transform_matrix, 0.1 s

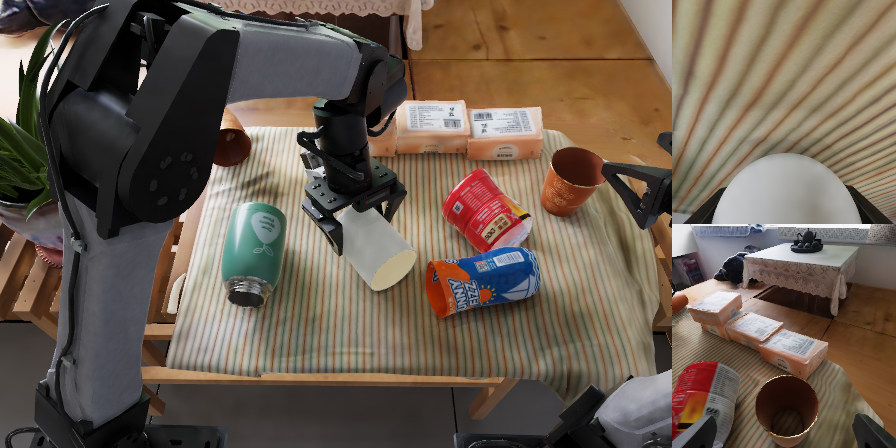R 311 -343 163, 83 50 -26, 52 -86 -1, 92. L 287 -20 33, -23 -15 -96, 56 -83 -1, 72. Camera -82 -7 562, 59 3 -81, 3 -100 -2
right matrix: 0.227 0.517 0.825 0.311 0.124 -0.856 0.503 -0.343 0.966 -0.012 -0.258 0.163; gripper: 0.092
left matrix: 0.796 0.560 -0.228 0.287 0.541 -0.828 -0.146 -0.020 -0.271 -0.007 -0.963 0.033; gripper: 0.072

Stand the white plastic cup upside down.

right gripper: 0.091
left matrix: 0.825 0.533 -0.187 0.289 0.519 -0.846 -0.123 -0.014 -0.224 0.004 -0.975 0.082; gripper: 0.069
